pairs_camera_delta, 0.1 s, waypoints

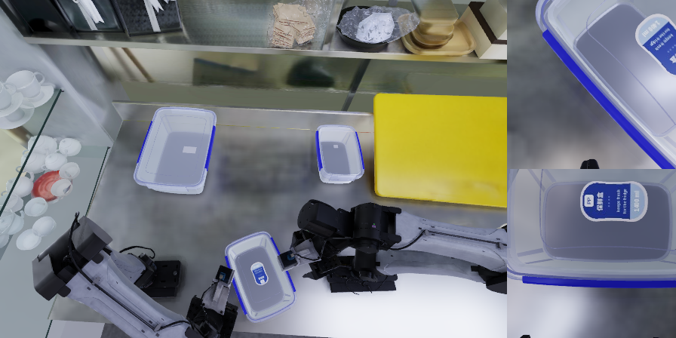R 120 234 681, -43 59 68, -37 -80 47, 70. L -76 315 648, 17 -2 99, 94 30 -15, 0. Camera 837, 1 -49 -87

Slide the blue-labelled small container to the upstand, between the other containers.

R: position x=-1 y=-2 z=+0 rotation rx=+0.4 ry=-0.1 rz=+0.6 grip=-1 | L: position x=-2 y=-6 z=+2 rotation rx=+0.9 ry=-0.4 rz=+0.1
